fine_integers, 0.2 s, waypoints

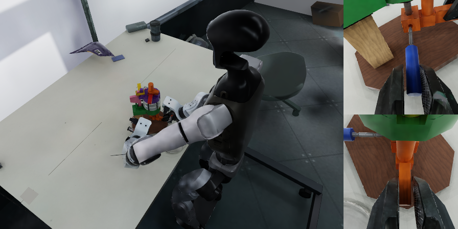R 252 2 49, 75 18 -64, 23 -97 0, 10. L 282 88 54, 31 -83 -47, -95 -23 -23, 12. Camera -109 506 825, 34 -54 -77, -84 -53 0
25172,159,4874,-27350,-3227,-12832,992,28238,8752,5379,17412,-15783,12543,1223

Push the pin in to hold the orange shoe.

25243,213,5318,-27339,-3165,-12913,0,28237,8749,5379,17411,-15783,12542,0
